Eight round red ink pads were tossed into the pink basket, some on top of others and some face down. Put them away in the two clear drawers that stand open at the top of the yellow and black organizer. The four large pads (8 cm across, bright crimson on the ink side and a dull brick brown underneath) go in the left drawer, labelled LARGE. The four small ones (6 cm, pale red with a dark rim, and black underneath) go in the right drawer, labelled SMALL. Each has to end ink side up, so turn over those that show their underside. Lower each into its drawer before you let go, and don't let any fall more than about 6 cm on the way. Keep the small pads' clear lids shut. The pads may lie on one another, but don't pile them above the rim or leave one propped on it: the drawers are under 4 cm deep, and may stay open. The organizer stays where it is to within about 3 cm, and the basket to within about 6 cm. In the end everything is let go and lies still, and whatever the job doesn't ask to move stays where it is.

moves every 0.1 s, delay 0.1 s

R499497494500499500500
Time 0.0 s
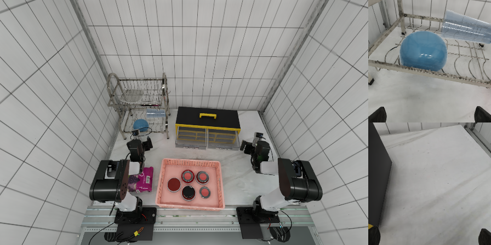C549 R607703381515546587598505480092 L434696383485535593598491519093

R497495488499498500500
R495488473498496499500
R492480462498493499500
R489476448497490499500
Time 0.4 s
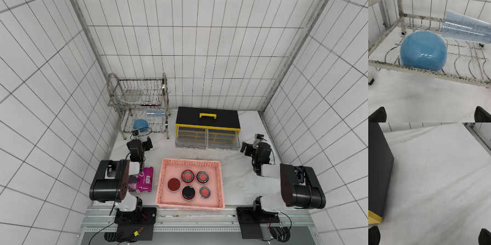C549 R606699374513546588598505482092 L434696383485535592598491519093

R485478439494488498500
R474487437489484498500
R464498439484480498500
R448512446477475497500
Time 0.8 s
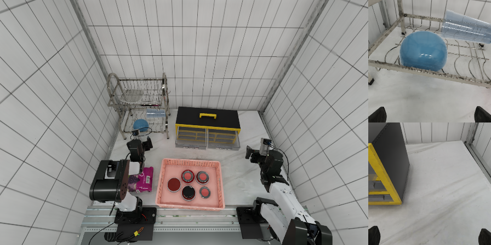C549 R602685357505541591600502494092 L434696383485535592598491519093

R437515454474471496500
R423512463474467494500
R420508467477466492500
R422505471480467489500
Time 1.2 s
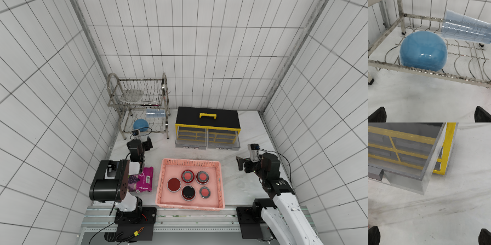C549 R576687345475560576595500532092 L434696383485535592598491519093

R428503475482470487500
R430499479485472487500
R429495482488472488500
R427493483490472488500
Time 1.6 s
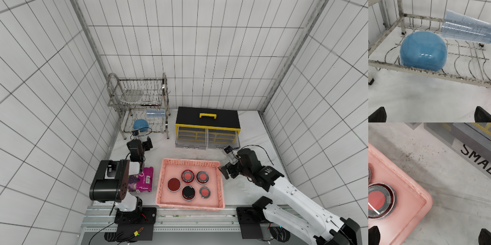C549 R550690336460578548575498566092 L434696383485535592598491519093

R426492483490471488500
R424490482492469488500
R423491481492467488500
R423495479492468489500
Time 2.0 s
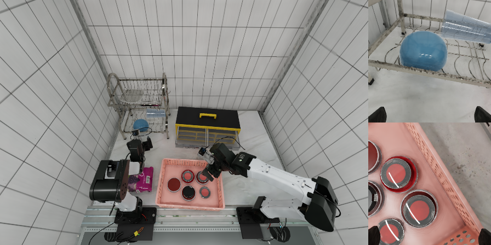C549 R524688332460588526550497587092 L434696383485535592598491519093

R424497478493470489500
R429502479494476491500
R434505481495481493500
R451511484496487494500
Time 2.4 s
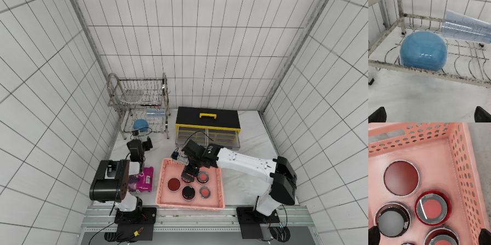C549 R497689328462592511525499597092 L434696383485535592598491519093

R463515488497491495500
R481515490498494497500
R490513493498496498500
R495507494499497499500
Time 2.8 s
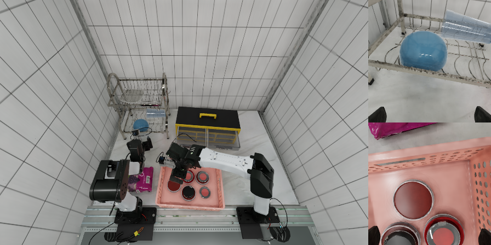C549 R489694326465594507520500598092 L434696383485535592598491519093

R496504495
R496504495
R496504495
R497504495
R497504495
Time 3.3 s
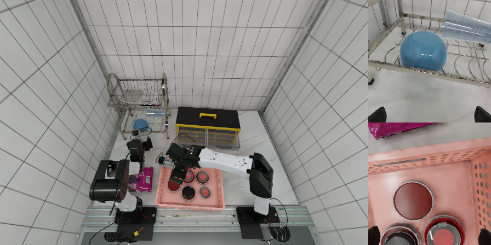C549 R489694326465594507519500598092 L434696383485535592598491519093

R497503495
R497501496
R498499498
R499498500
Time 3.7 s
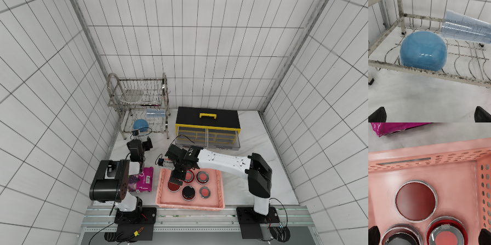C549 R488695325466594506517500599092 L434696383485535592598491519093

R499498501
R499498501
R499498501
hold
hold
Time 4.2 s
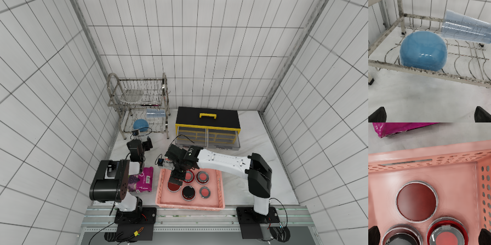C549 R488695325466594506517500599092 L434696383485535592598491519093

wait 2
R500505497
R499511493
R498523488
R499535483
R500541483
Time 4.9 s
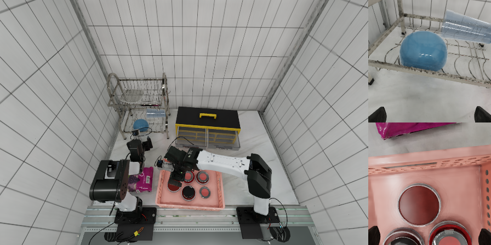C549 R487699322465594505515501599092 L434696383485535592598491519093

R498541487
R497532494501503501500
R498523500501504502500
R498513503502504502500
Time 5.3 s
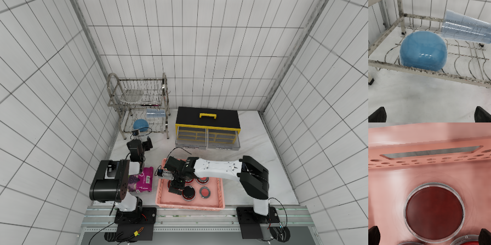C549 R487710317466594503514502599092 L434696383485535592598491519093

R500507503502503501500
R502506502501503500500
R504507501501503498500
R505507501501502498500
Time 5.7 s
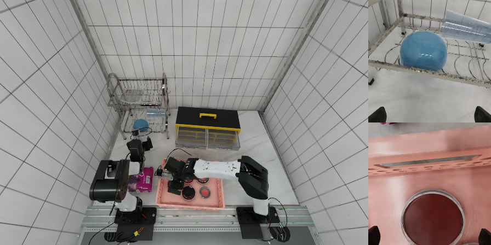C549 R485709318464593504515501599092 L434696383485535592598491519093

R506507501501502498500
R505507500
R504505500
hold
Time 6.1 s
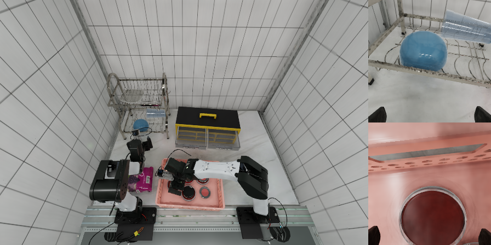C549 R487711318465594505517501599092 L434696383485535592598491519093

hold
hold
hold
hold
